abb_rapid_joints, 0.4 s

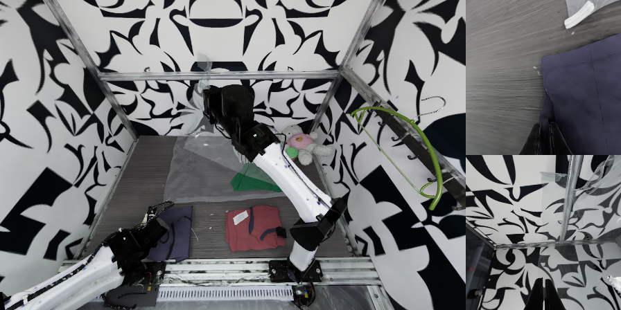R joints 41 103 121 -17 10 94, 432 18 509, 86 51 1, -3 7 -100, 1. L joints -43 40 16 -53 -38 -32, 150 305 33, 53 34 -78, 0 -92 -40, 9. Camera -54 -57 801, 63 -1 -78, -1 -100 0
T_ROB_R: MoveAbsJ [41.0,103.2,121.1,-17.0,9.9,93.9], vmax, fine, tool0;
T_ROB_R: g_MoveTo 1.4;
T_ROB_L: MoveAbsJ [-43.1,39.8,15.5,-53.1,-37.6,-31.8], vmax, fine, tool0;
T_ROB_L: g_MoveTo 9.0;

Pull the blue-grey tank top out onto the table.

T_ROB_R: g_MoveTo 0.0;
T_ROB_L: MoveAbsJ [-43.0,38.7,16.1,-49.6,-37.6,-31.5], vmax, fine, tool0;
T_ROB_L: g_MoveTo 0.0;
